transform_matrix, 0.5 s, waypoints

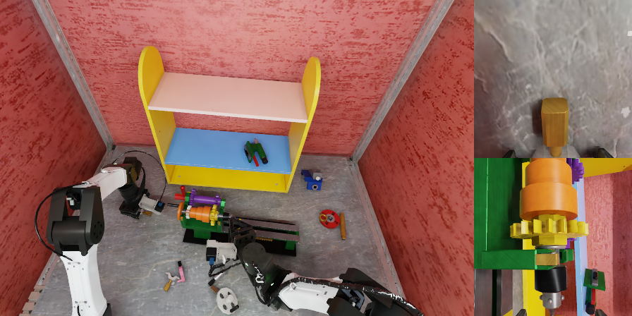R 296 -26 155, 87 45 -21, 26 -4 97, 46. L 403 335 13, 0 1 -100, -99 16 0, 54. Camera -60 -33 882, 66 0 -75, 4 -100 3
right matrix: -0.424 0.256 0.869 0.296 0.894 -0.036 0.447 -0.026 0.146 0.966 -0.213 0.155; gripper: 0.046
left matrix: -0.155 -0.988 -0.001 0.403 -0.988 0.155 0.007 0.335 -0.007 0.002 -1.000 0.013; gripper: 0.054

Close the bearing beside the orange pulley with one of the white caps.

right matrix: -0.424 0.257 0.869 0.296 0.894 -0.037 0.447 -0.026 0.147 0.966 -0.214 0.154
left matrix: -0.156 -0.988 -0.002 0.404 -0.988 0.156 0.013 0.336 -0.012 0.004 -1.000 0.015; gripper: 0.010
